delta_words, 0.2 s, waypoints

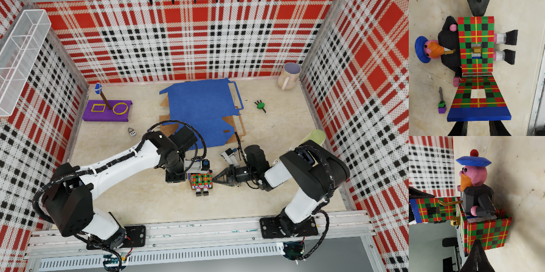R 42 824 295, -93 35 -7, 34 93 9, 0. L -83 765 290, 16 99 0, 4 -1 -100, 26. Camera 874, 0 86 52, 100 0 0

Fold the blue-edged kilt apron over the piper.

R left 1 up 1 tipaway 0 L right 24 down 2 away 6 ccw 1 open 1
